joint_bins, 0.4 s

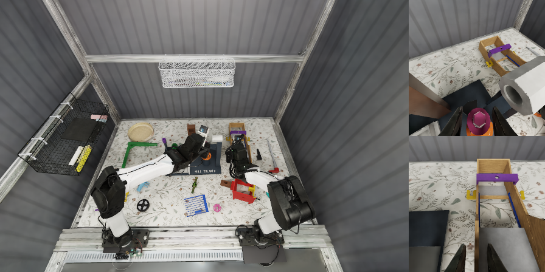R joints 17 86 38 15 17 10, 404 -222 112, 85 -2 -53, -2 -100 0, 24. L joints -49 105 79 -7 -17 -11, 388 -63 206, 76 -42 -50, -48 -87 1, 33. Camera -119 -55 894, 63 0 -78, -1 -100 -1

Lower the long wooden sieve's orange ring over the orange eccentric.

128 128 128 128 128 128 68 128 128 129 127 127 129 79
